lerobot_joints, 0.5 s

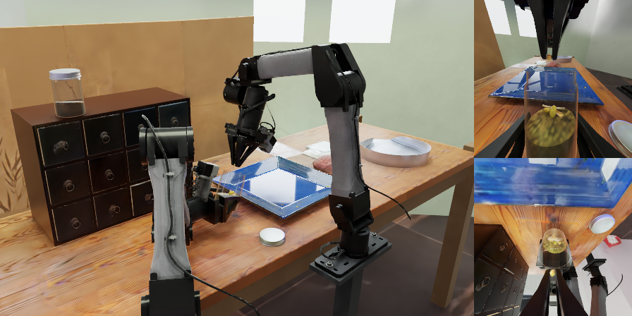R joints 0 101 90 -80 -23 88, 319 -168 153, -2 40 -92, -100 -3 1, 9. L joints -34 132 50 82 52 -1, 313 -128 69, 6 -100 -2, -100 -6 2, 63. Camera -430 494 559, 70 -62 -37, -66 -75 0
{"right_j1.pos": 0.2, "right_j2.pos": 101.2, "right_j3.pos": 90.0, "right_j4.pos": -79.6, "right_j5.pos": -22.8, "right_j6.pos": 88.4, "right_grip.pos": 10, "left_j1.pos": -33.9, "left_j2.pos": 132.4, "left_j3.pos": 50.1, "left_j4.pos": 82.0, "left_j5.pos": 52.0, "left_j6.pos": -0.6, "left_grip.pos": 68}

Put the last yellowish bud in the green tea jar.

{"right_j1.pos": 3.2, "right_j2.pos": 101.3, "right_j3.pos": 81.1, "right_j4.pos": -69.7, "right_j5.pos": -22.7, "right_j6.pos": 91.4, "right_grip.pos": 9, "left_j1.pos": -33.9, "left_j2.pos": 132.4, "left_j3.pos": 50.1, "left_j4.pos": 82.0, "left_j5.pos": 52.0, "left_j6.pos": -0.6, "left_grip.pos": 24}
